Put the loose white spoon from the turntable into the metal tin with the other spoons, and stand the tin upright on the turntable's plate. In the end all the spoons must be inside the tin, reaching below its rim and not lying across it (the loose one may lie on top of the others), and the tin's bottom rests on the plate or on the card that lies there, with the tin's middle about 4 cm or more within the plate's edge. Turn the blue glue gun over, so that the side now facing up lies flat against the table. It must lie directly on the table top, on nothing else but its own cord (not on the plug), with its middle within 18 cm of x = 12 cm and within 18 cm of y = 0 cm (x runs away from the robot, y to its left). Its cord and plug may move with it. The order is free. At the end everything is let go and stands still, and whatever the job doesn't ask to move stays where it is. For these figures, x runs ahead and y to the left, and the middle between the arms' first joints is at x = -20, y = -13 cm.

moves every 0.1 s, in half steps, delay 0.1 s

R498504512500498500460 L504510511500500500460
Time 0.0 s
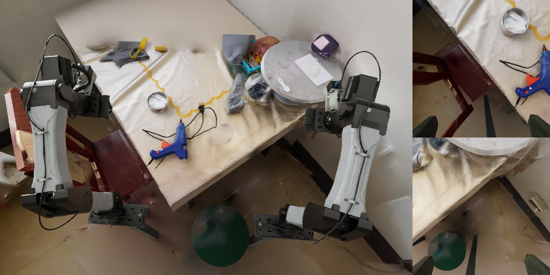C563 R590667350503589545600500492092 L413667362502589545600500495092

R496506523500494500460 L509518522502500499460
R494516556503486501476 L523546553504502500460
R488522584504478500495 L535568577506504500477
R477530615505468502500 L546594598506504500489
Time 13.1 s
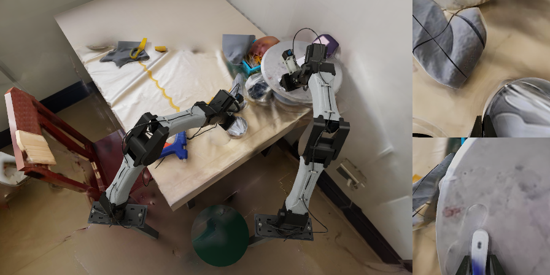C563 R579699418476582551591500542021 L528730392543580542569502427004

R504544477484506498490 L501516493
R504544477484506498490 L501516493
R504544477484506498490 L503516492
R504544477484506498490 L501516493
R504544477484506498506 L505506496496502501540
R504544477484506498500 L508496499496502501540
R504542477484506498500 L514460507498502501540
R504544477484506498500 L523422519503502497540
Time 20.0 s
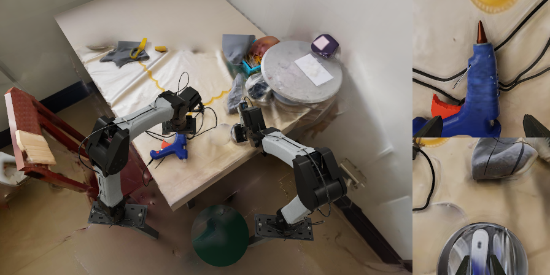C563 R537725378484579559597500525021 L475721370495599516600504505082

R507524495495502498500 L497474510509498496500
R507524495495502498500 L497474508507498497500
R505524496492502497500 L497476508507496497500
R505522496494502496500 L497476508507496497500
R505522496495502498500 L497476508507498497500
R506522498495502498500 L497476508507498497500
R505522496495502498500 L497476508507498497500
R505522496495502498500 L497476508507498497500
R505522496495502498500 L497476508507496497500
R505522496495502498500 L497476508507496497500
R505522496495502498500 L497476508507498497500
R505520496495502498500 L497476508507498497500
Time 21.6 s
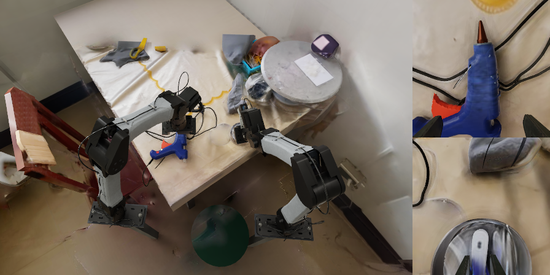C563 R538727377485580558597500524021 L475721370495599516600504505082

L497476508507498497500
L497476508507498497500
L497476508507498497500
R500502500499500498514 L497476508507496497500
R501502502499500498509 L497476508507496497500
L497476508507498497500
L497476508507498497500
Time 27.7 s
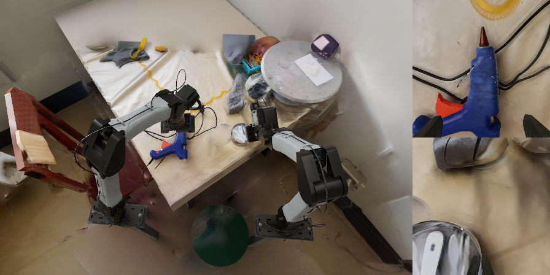C563 R549729380485581557597501525006 L474718371497598518600502506082

R503498501
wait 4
R501482502502500499490 L501514502
R501466502 L501528502
R503420503502502499495 L498548501
R503376507504504500496 L490570491493502505500
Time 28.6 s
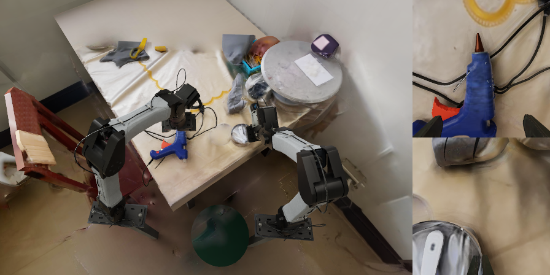C563 R550729378486583554597501525006 L476718373499598522600499506082

R516322535514508503496 L484582483490502508500
R528282564526512505496 L486586480489502511500
R549276579527514504496 L486588480487502512500
R561288577525514503496 L486594480486502512500
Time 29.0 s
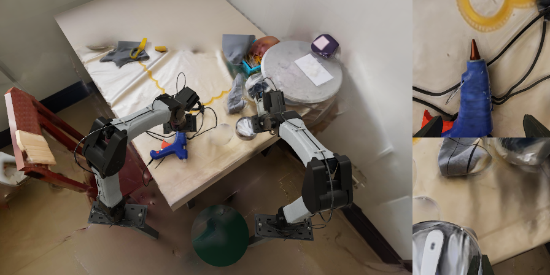C563 R554709379489586550598501520006 L476723375502597524600497506082

R578314583520514503496 L485588478486502512500
R588344590515512500496 L482580477487502512500
R605410602511508500496 L481564475487502512500
R615454611509504501496 L481556475487502512500
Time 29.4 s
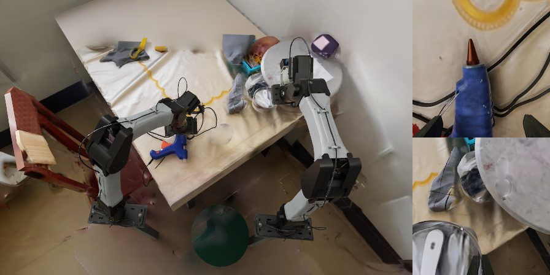C563 R569681392496583556600500508006 L477729375501597524600497506082

R616490607507502501496 L482552477487502512500
R607504601507500501496 L482552477487502512500
R586498586509496501496 L482552477487502512500
R572490579511496500496 L482552477487502512500
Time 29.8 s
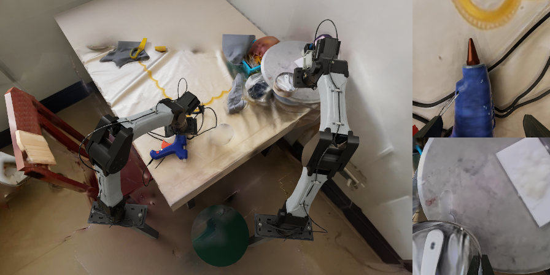C563 R591684409500583555600500500006 L477729375501597524600497506082

R552490561511494500496 L482550477487502512500
R538494552511494500496 L486542480490502508500
R520504533509494501496 L491522488495502504500
R510510526509494501496 L495510493
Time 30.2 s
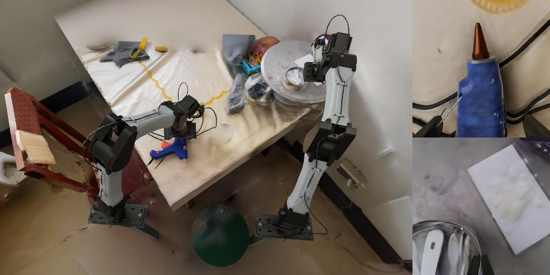C563 R602687418501583556600500499005 L475735373498598519600501506082

R502514516509494501496 L496510495
R498530505503494503496 L496510495
R495522498 L496508495
R493516492 L498508494
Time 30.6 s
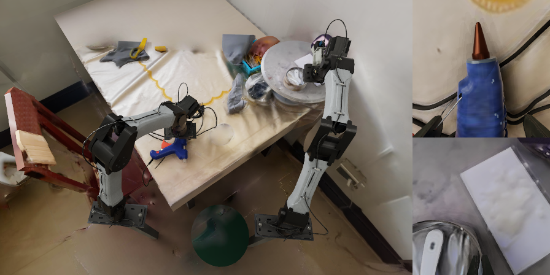C563 R604691422500581559600500500006 L475735373498598519600501506082

R493516494 L496510495
R493516494 L496508495
R493516494 L496508495
R493516494 L495510493
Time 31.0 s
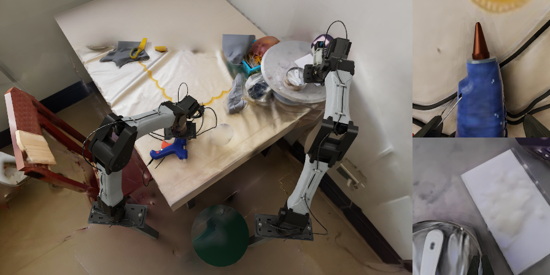C563 R604691421500580560600500500006 L475735373498598519600501506082

R493516494 L496510495
R493514494 L496510495
R491514495 L498508494
R493514494 L496508495
R493514494 L496508495
R493514494 L496508495
R493514494 L496508495
R493514494 L496508495
R493514494 L498508494
R493514494 L498508494
R493514494 L499506496
R493514494 L499506498
R493514494 L499504498
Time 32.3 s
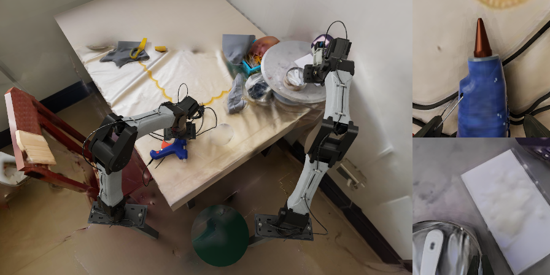C563 R604691421500580560600500500006 L474735372497598519600502506082

R493514494 L499504498
R493514494 L499504498
R493514494
R493514494 L499504498
R493514494
R493514494
R493514494
R494504500498496501520 L500502500499502503460
R496492506500496500520 L500502500499502503460
R497456514507496501514 L500500500500500500460
R501416530519498499500 L501502502501500502460
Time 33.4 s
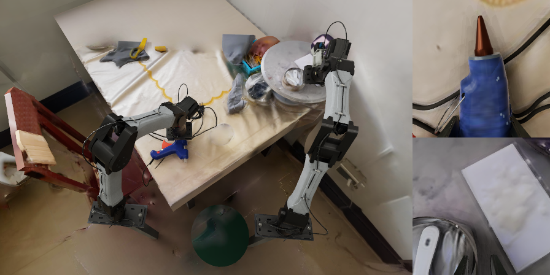C563 R603692420499581558600501501024 L474736372497598518600502505048

R492370518534498504500 L500502500501500502460
R480344497543496506500 L501502502501500502460
R432378460529494525500 L501486502
R389398426518492540500 L500472500
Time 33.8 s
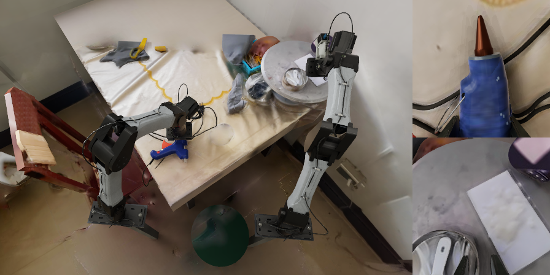C563 R602682423497575566600502502024 L474736372497598518600502505048

R357422413507490551500 L503432503501500497490
R337444416503488555500 L507392506503500492490
R330460419500486558500 L522366517513498458490
R333464416497488562500 L533346528523494424490
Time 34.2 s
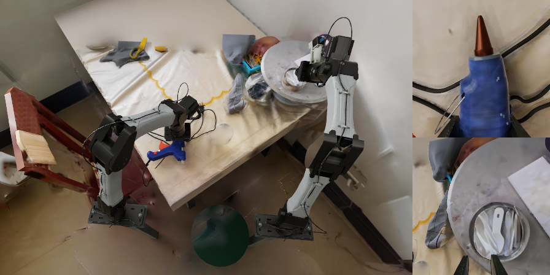C563 R584675409479573565597524505024 L472732369495599512600505505048

R337462415495490562500 L532338520525492406490
R336460413495490562500 L527354493515498403490
R335468415493488563500 L535382480510502401490
R335478417491488564500 L542394475507504400490
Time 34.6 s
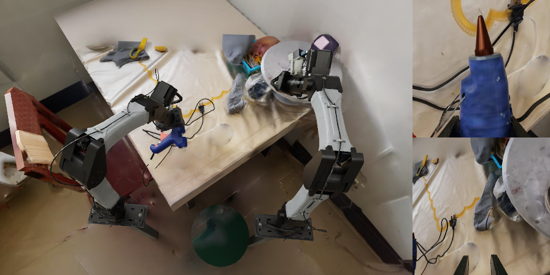C563 R559676397456566560586550509024 L474712375535589528592461509048

R334492424485488571500 L540408471507504398490
R335502428479486577500 L537416468506506396490
R338512433473484582500 L533426463504506402490
R341522436466482582500 L529432458497510406490
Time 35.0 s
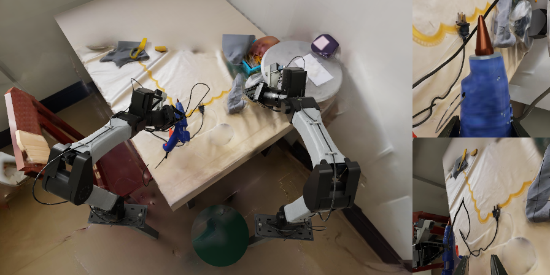C563 R534679388432548556564575514024 L478703376572557540561421502048

R353526440464480577500 L526438457493512417490
R366530446462480571500 L519444462488512427490
R386542457457482560500 L515462468483512442490
R400554465454484551500 L512482476479510452490
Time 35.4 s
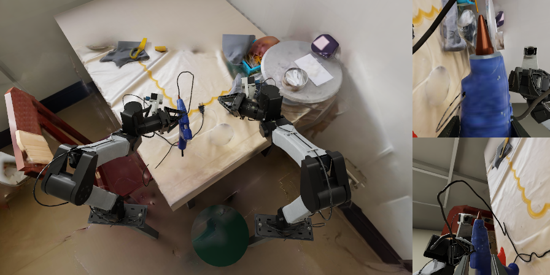C563 R510682382413518546528594517024 L480694374589517542523403490048

R421542474460488540500 L509486484480508467490
R434532479468490532500 L506486489481506475490
R454518486475494523500 L505482491488504486490
R466512490481496516500 L506480493494504490490
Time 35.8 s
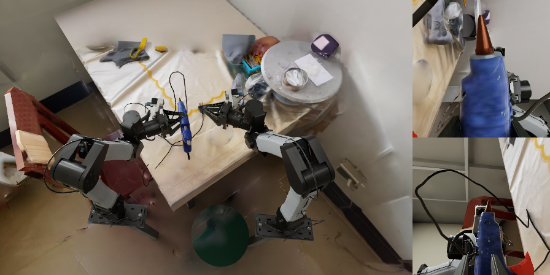C563 R498689378407504537507600505024 L481695372592505540507400496048

R481504495487498510500 L505480496497504493490
R487498499493500505500 L506478498500504494490
R488496498 L505478496500504496490
R490496497 L505478496502504495490
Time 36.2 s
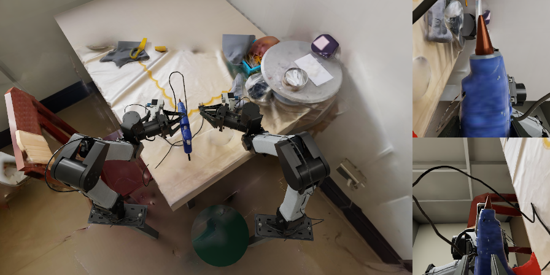C563 R496691377407503536502600498024 L481695372592504540505400500048

R490496497 L505476496502504495490
R490496497 L505476496502504495490
R490496497 L505476496502504495490
R490496497 L505476496502504495490
R491496499 L505476496502504495490
R494496500 L505478496503504497490
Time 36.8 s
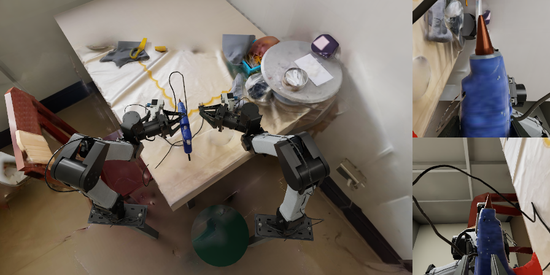C563 R495691377407503536502600498024 L481695372592504540505400500048

R496496501 L505478496503504497490
R499496503 L504476499505504496490
R499496503 L504478499505504496490
R498496501 L504478499505502496490
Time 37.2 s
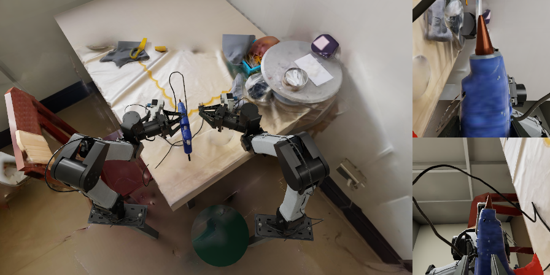C563 R495691377407503536502600497024 L481695372592504539505400500048

R498496501 L506478498505502496490
R498496501 L504478499
R498496501 L503480501
R498496501 L503480501
R498496501 L503478501
L503480501
L503480501
L503480501
L503480501
L503480501
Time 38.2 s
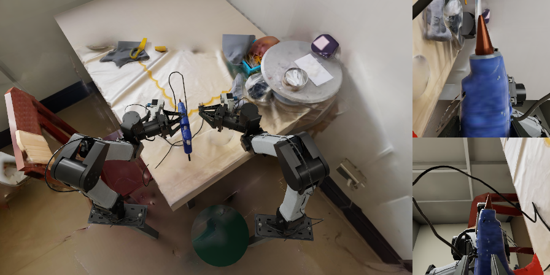C563 R495690377407502536502600498024 L481694372592504539504400500048

L503480501
L503482501
L503482501
R499498503501500502540 L503482501
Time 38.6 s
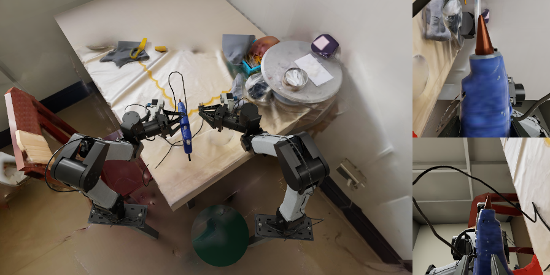C563 R494690377407502536502600498024 L481694372592504539504400500048

R499496503501500502540 L503482501
R501498502500500500530 L503482501
R501498502500500500512 L503484501
R500498500500500500506 L503482501
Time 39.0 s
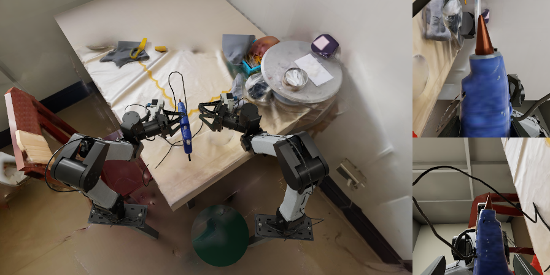C563 R494690377407502536501600498071 L481694372592504539504400501048

R500496500 L503484501
R501498502 L503484501
L503484501
R486500508498500501500 L503484501
R474504515496500500500 L503484501
R452506526492498501500 L503484501
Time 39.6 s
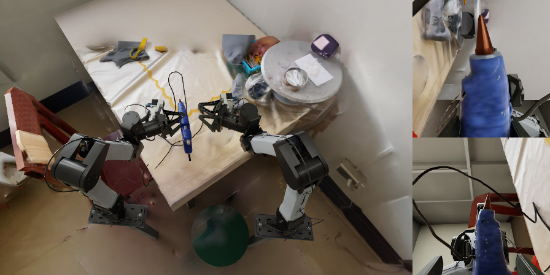C563 R493691377407502536501600497074 L481694372592503539504400500048

R440504533490500502500 L503484501
R443502529492500501500 L503486501
R449500525 L503490501
R456494520 L502494499
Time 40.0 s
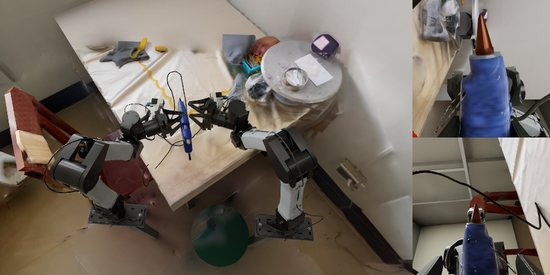C563 R484694381406504534502600492074 L481693372592502539503400499048

R455492518
R463492515
R471494514
R486494512
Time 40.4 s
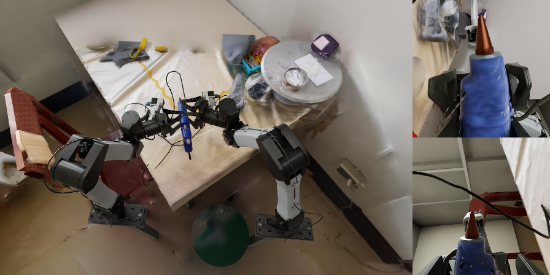C563 R477694382406504534501600492074 L481692372592502539503400499048

R494494511
R499494507
R499492507
R498494505
